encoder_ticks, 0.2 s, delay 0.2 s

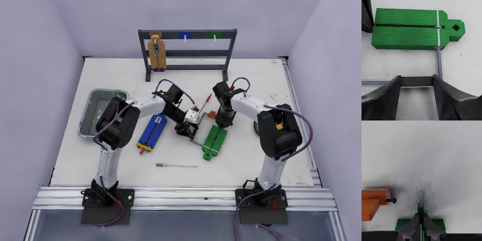R joints 22 107 69 -42 10 47, 318 -172 20, 21 -10 -97, -44 -90 0, 7. L joints -33 123 80 -31 61 69, 277 -45 37, -38 -81 -45, -91 41 4, 48. Camera -148 8 966, 46 1 -89, 0 -100 -1
2304,3262,2832,1568,2166,2586,7,1668,3442,2964,1697,2742,2836,48

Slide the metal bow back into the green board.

2309,3258,2834,1569,2177,2590,0,1668,3442,2964,1697,2742,2836,5
